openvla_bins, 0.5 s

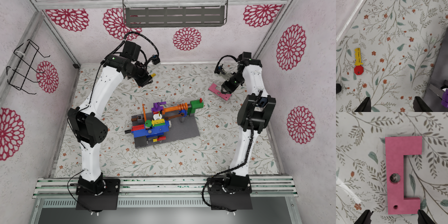R 322 -132 978, -21 27 94, 65 -68 34, 48. L -97 -169 854, 40 4 92, 53 80 -26, 49. Camera 905, -2 -44 -90

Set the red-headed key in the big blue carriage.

127 130 132 127 128 128 134 105 108 162 133 141 113 137
